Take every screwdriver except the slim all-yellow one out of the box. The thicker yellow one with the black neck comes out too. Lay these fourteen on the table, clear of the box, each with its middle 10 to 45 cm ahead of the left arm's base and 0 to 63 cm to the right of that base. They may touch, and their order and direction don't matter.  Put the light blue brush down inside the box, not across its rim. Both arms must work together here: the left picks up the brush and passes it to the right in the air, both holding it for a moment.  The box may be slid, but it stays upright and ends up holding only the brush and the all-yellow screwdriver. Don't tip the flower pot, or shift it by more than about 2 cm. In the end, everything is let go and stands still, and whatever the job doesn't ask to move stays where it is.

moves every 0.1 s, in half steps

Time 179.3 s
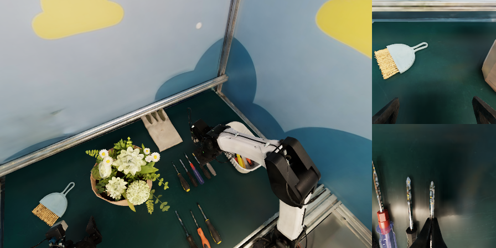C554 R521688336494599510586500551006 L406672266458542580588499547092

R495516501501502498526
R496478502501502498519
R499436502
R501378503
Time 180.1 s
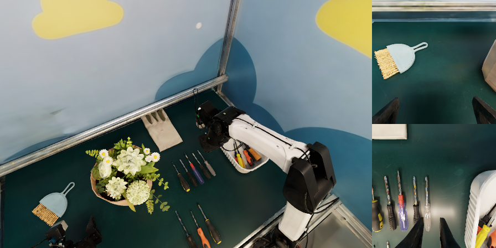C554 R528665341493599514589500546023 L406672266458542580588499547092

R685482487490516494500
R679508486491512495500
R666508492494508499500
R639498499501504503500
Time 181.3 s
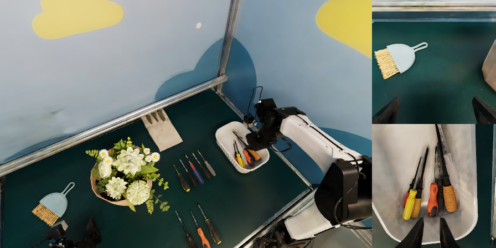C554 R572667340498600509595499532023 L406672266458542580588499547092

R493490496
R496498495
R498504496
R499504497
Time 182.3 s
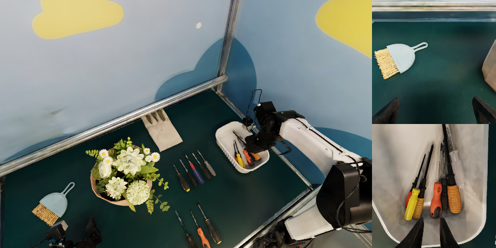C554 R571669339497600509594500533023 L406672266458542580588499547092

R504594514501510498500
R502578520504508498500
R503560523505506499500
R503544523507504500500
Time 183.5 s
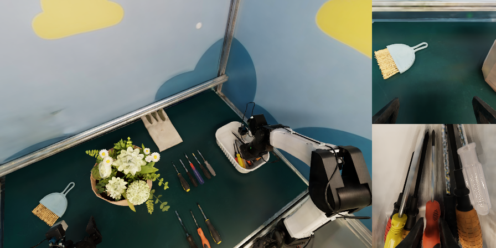C554 R571688340496599510595501531022 L406672266458542580588499547092

R507512504499504497494
R507512504499504497489
R505512503499504497494
R502488501499504497494
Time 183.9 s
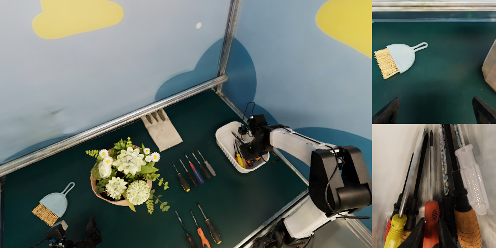C554 R571688340496599510595501531020 L406672266458542580588499547092

R496464500499504497494
R496418500499502497504
R495372504
R484346495503496499500
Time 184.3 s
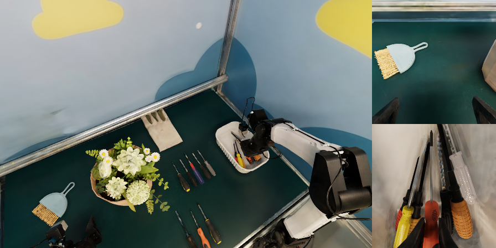C554 R570682340497600508596500530020 L406672266458542580588499547092

R474340478503492499500
R434390439498478499500
R403442407492468498500
R394478400490464497500
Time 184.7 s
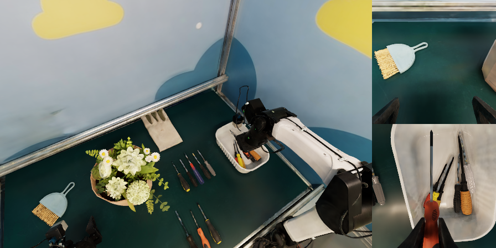C554 R560663338496599513592498539020 L406672266458542580588499547092

R402490409492468498500
R448490442496482500500
R480484470
R503480488
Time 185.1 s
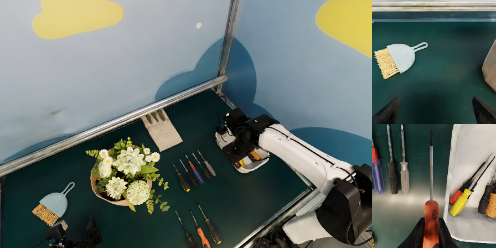C554 R547664327496600508584499554020 L406672266458542580588499547092

R507480492
R507480492
R507482492
R506484494
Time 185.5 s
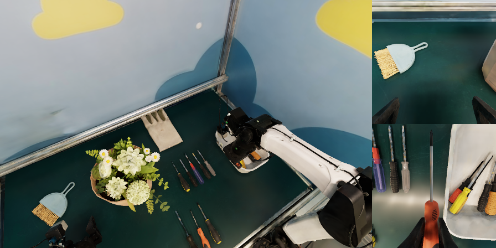C554 R547662327495599509584499554020 L406672266458542580588499547092

R504492498
R503498499
hold
hold
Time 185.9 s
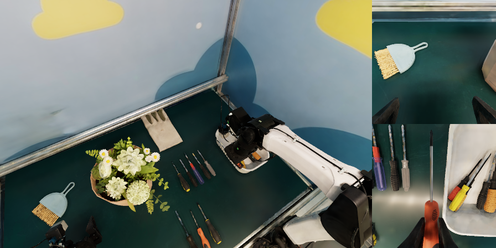C554 R548662326495599509585499553020 L406672266458542580588499547092

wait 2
R488504468502502501500
R478508434503502502500
R462514386505502503500
R448514359507502504500
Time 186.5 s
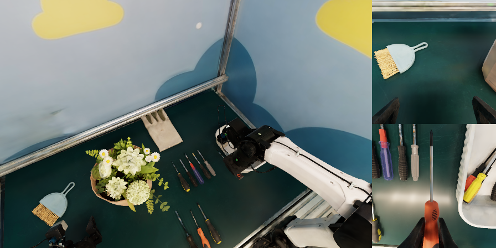C554 R545663313495600508584499554020 L406672266458542580588499547092

R444516352509506505500
R445518355509512505500
R448520359510516506500
R448522359510520506500
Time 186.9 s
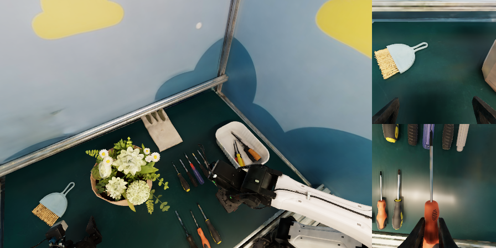C554 R535666286493599511581499559020 L406672266458542580588499547092

R459550391509522505500
R470576425509526505500
R483600469507524504500
R484606495509518505500
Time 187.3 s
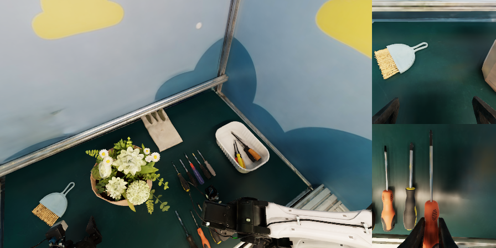C554 R534678272496599512585497553020 L406672266458542580588499547092

R480588507509512508500
R474570508508506509500
R472538509507502511500
R477520508507500508500
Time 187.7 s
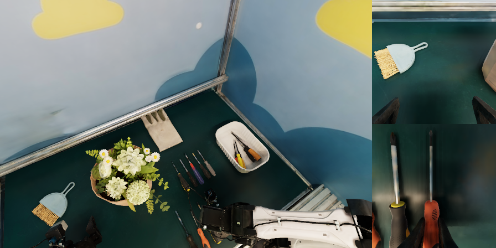C554 R533688273496599514587497549020 L406672266458542580588499547092

R484508507506498506500
R484508507506498506500
R485508505506498506514
R488510505507498504510
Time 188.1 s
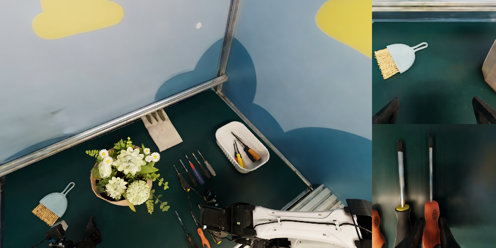C554 R531688273492599515587499550027 L406672266458542580588499547092

R496470502504500500506
R503430502
R506372506
R508330509
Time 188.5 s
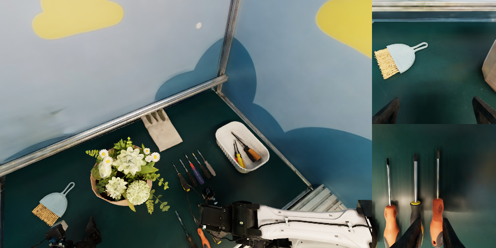C554 R527677274488598516587502550030 L406672266458542580588499547092

R549358551499500495494
R593404591497500485494
R631466622492498477500
R627492620489488480500
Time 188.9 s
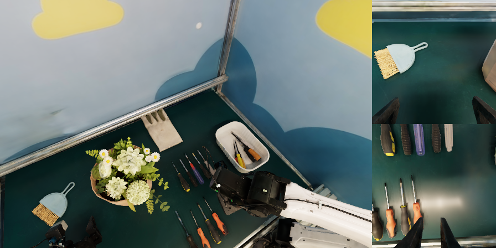C554 R539663292493598518592499540025 L406672266458542580588499547092

R607498619490480490500
R591500622490476497500
R579502627491472499500
R571498638495472504500
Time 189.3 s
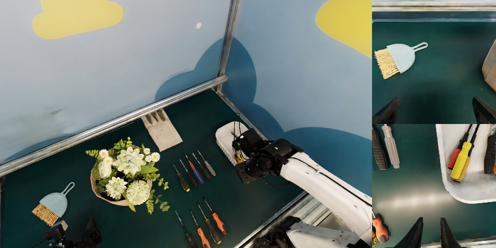C554 R558666313499599511593496537025 L406672266458542580588499547092

R569494644499474506500
R570494647500476507500
R560494632500478507500
R551494612500480507500
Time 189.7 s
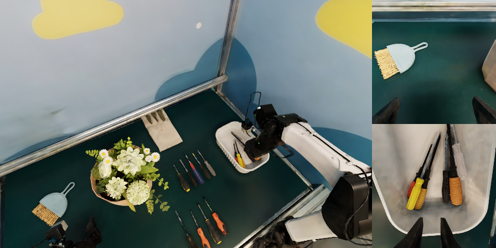C554 R572667336499600510591497540025 L406672266458542580588499547092

R523490564500482507500
R503488527500486507500
R492488502499488506500
R489488496499492506500
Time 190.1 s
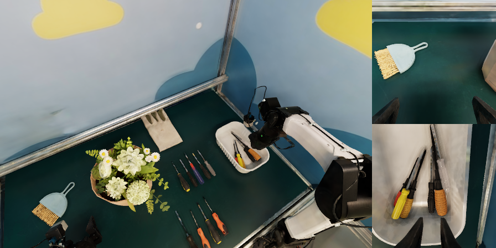C554 R576667343499599511590496544025 L406672266458542580588499547092

R490488497499494506500
R490488497498494508500
R490488497499496506500
R492492498
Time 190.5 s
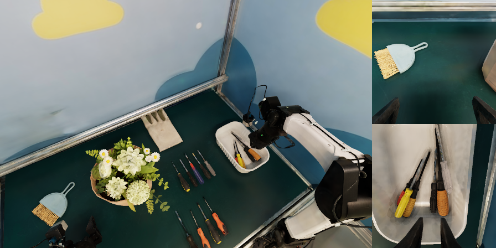C554 R574666343496599511589498546025 L406672266458542580588499547092

R496496495
hold
hold
hold
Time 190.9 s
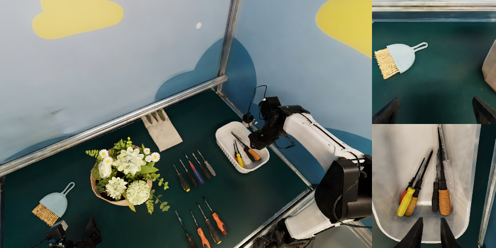C554 R574666342495599510588500547025 L406672266458542580588499547092

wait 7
R499528506
R497558510501504498500
R497586505
R500606500
R499596502
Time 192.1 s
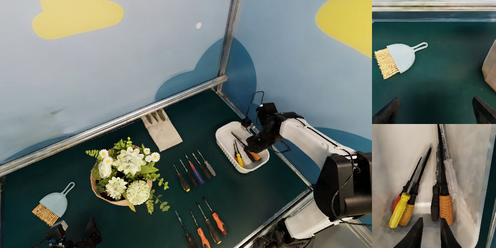C554 R574674342495599510589500546025 L406672266458542580588499547092

R499578506
R498560508
R499556506
R499560497
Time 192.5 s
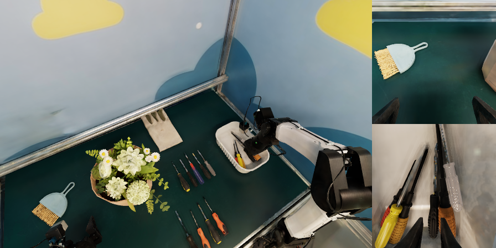C554 R574682344495599512589499546025 L406672266458542580588499547092

R499562495
R500552493
R501542491
R502540485492500498500
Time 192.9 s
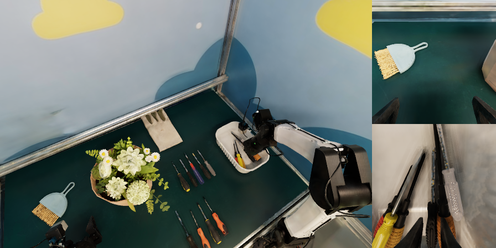C554 R574684345495599514589498546024 L406672266458542580588499547092

R502538480489500498500
R500538479489500498494
R501538478488500497494
R501536478488500497488
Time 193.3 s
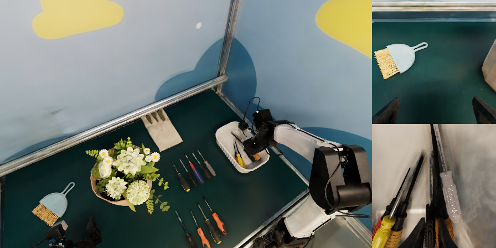C554 R574685347495599516589497546017 L406672266458542580588499547092

R501536475487500499490
R496506470487502499492
R493478464485502498494
R494426466485500498495
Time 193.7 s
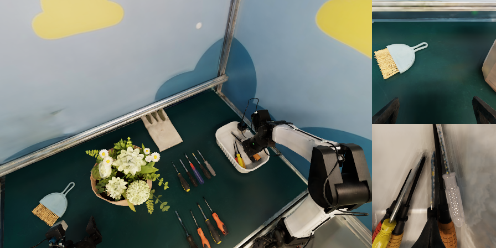C554 R573686346495599515589497545001 L406672266458542580588499547092

R497378473489500498500
R480346479
R461334475504498500500
R419380440503494499500
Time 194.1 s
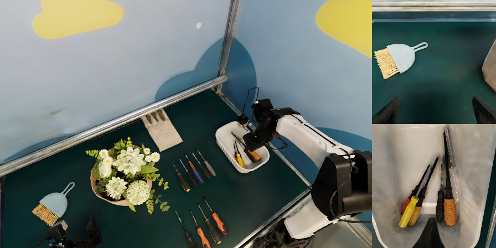C554 R568668343495599511588499547000 L406672266458542580588499547092

R392430412498492499500
R387466404498494499500
R398478416500498500500
R445476455504506500500
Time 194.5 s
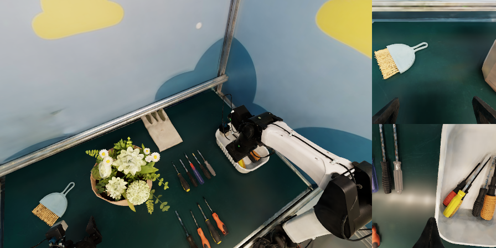C554 R548665329495600506583501556000 L406672266458542580588499547092

R479470484508510502500
R503468499509510501500
R510468503509508501500
R510468503509506501500
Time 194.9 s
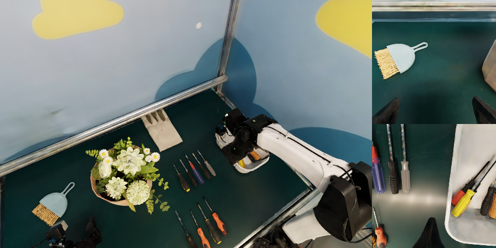C554 R546665327496600506584500554000 L406672266458542580588499547092

R507468504510504503500
R504472505510504503500
R503480506506502501500
R501492505
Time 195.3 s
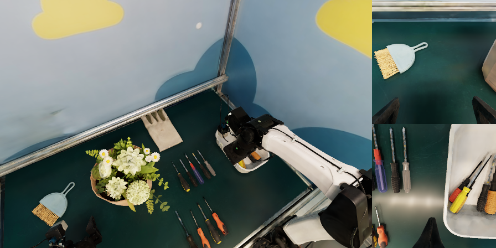C554 R547662327495599510585499553000 L406672266458542580588499547092

R501498505
R499498506
R497498505
R497500505
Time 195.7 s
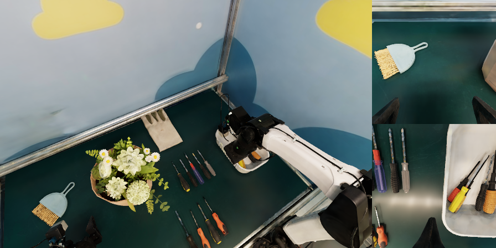C554 R547661327495599510585499552000 L406672266458542580588499547092

R498502503
hold
R500504500
R500504500
R500504500
hold
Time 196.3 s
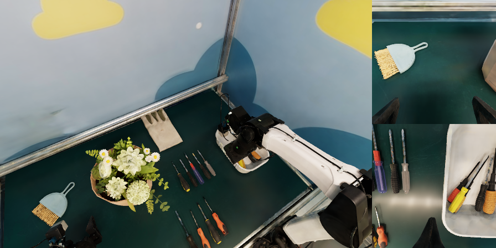C554 R547661328495599510585499552000 L406672266458542580588499547092

hold
hold
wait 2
R517504523500502500507
R536506546499504502507
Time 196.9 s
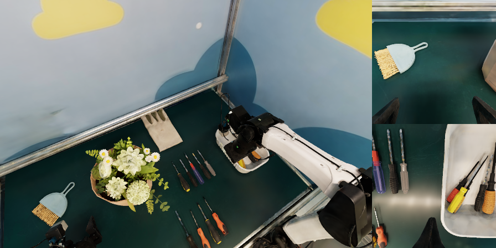C554 R549662329496599509586499551001 L406672266458542580588499547092

R555512573499504502507
R562514584501502503500
R561514591501500503500
R558514591502498504500
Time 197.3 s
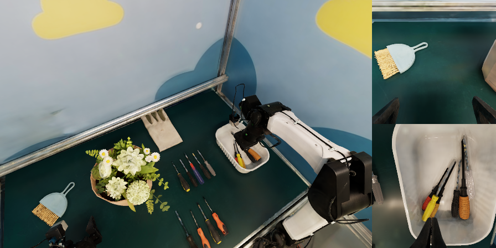C554 R561664343497600509589498545003 L406672266458542580588499547092

R552512586502496504500
R547512575502496504500
R522508545501494503500
R505504519501494503500
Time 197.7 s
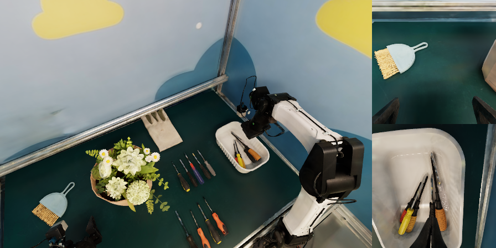C554 R569666355497599510590498543003 L406672266458542580588499547092

R491502499498494503500
R489500496500494504500
R488500497500496504500
R489500498
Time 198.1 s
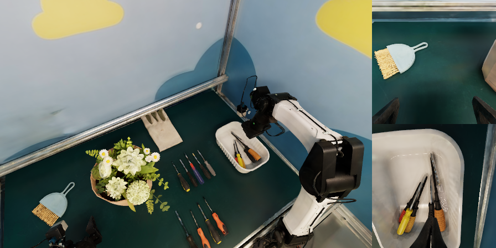C554 R570666355497599510590498544003 L406672266458542580588499547092

R492500498
R493500496
R495500497
R497500498
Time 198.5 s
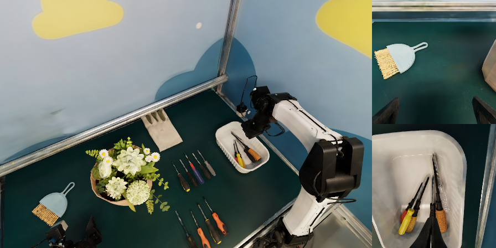C554 R569666355495599510589500545003 L406672266458542580588499547092

hold
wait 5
R497532501498498499500
R496562502498496499500
R496588502
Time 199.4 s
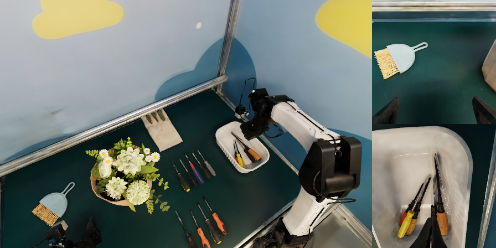C554 R568670354495600509589500546003 L406672266458542580588499547092

R497602505
R497586512
R497564517
R498542520507500500500
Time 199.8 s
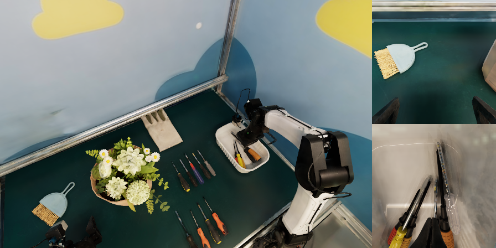C554 R568682353496600507589501546003 L406672266458542580588499547092

R498534515507500500500
R499530509
R501526505
R502520504500500500512
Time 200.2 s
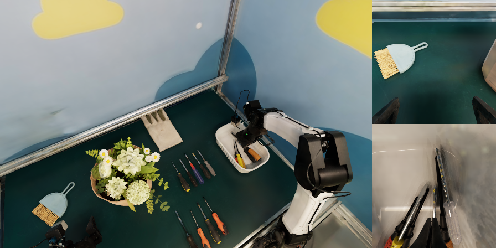C554 R568684355495599510588500547003 L406672266458542580588499547092

R503518502498500499512
R503522499498500499506
R504528498
R504532498
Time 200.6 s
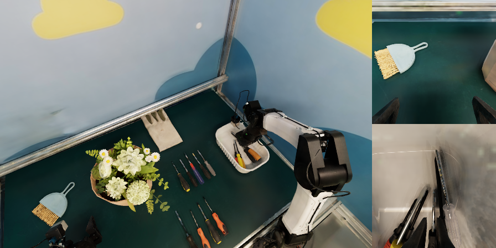C554 R568685355495599510588500547015 L406672266458542580588499547092

R504536498
R503530499
R503522499
R502516501
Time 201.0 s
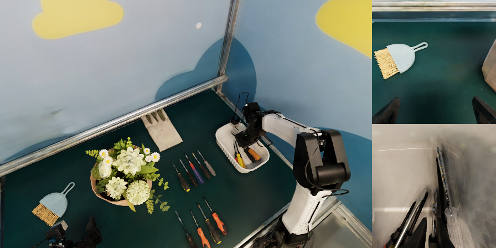C554 R568687355495599510588500547015 L406672266458542580588499547092

R504516500
R503516499
R503516499
R505514499
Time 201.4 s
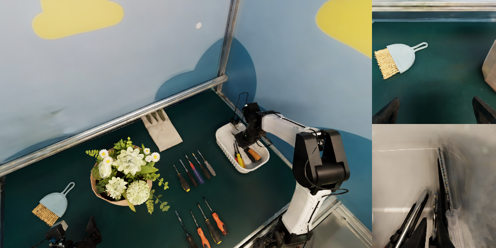C554 R568688355495599510588500547015 L406672266458542580588499547092

R505510499
R504504500
R503500502
hold
R502500501501500498494
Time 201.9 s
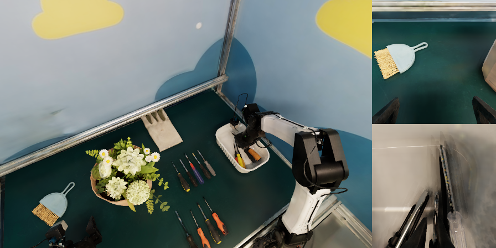C554 R568689355495599509588500547013 L406672266458542580588499547092

R502498501500500500494
R502500501500500500491
R501500498498500499493
R496480495
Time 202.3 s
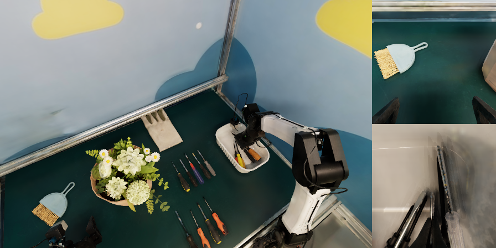C554 R568689355495599510588499547004 L406672266458542580588499547092

R491460492
R489418496
R488380500
R487348502505502503497
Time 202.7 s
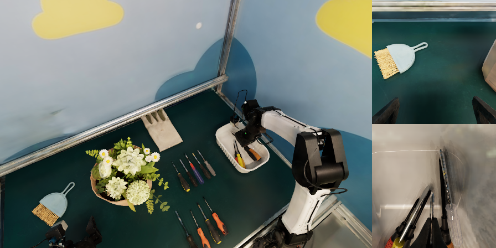C554 R567682356496600508588499548004 L406672266458542580588499547092

R491334492505502503497
R460368454502500501497
R430408418497496501497
R403450388496494500497
